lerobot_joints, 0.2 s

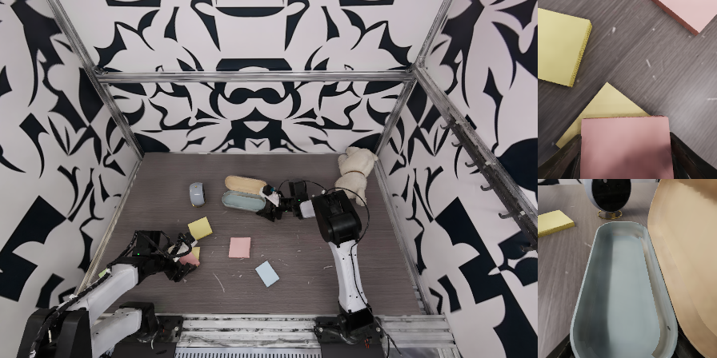R joints 16 134 74 20 -53 -34, 449 -27 13, 21 90 -39, 97 -23 0, 74. L joints -3 61 18 -21 23 40, 212 232 23, 39 -41 -83, -73 -69 0, 75. Camera -118 -66 901, 62 1 -78, 1 -100 0
{"right_j1.pos": 15.7, "right_j2.pos": 134.5, "right_j3.pos": 73.7, "right_j4.pos": 20.0, "right_j5.pos": -52.8, "right_j6.pos": -34.3, "right_grip.pos": 82, "left_j1.pos": -2.6, "left_j2.pos": 61.2, "left_j3.pos": 17.9, "left_j4.pos": -20.6, "left_j5.pos": 23.4, "left_j6.pos": 39.6, "left_grip.pos": 84}

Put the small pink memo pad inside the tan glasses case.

{"right_j1.pos": 15.7, "right_j2.pos": 134.5, "right_j3.pos": 73.7, "right_j4.pos": 20.0, "right_j5.pos": -52.8, "right_j6.pos": -34.3, "right_grip.pos": 37, "left_j1.pos": -2.8, "left_j2.pos": 60.9, "left_j3.pos": 18.7, "left_j4.pos": -21.6, "left_j5.pos": 23.7, "left_j6.pos": 39.2, "left_grip.pos": 39}
